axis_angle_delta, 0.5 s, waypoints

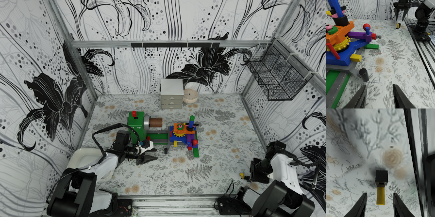R 119 -389 64, 1 4 -100, -93 37 0, 41. L 213 100 120, 8 -93 -36, -100 -8 0, 38. Camera -125 60 884, 64 -1 -77, -1 -100 0

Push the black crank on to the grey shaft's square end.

right position: -0.2 0.1 -2.3; rotation: 0.02 0.07 -1.00 1.2
left position: 0.0 0.0 0.0; gripper: 3.7
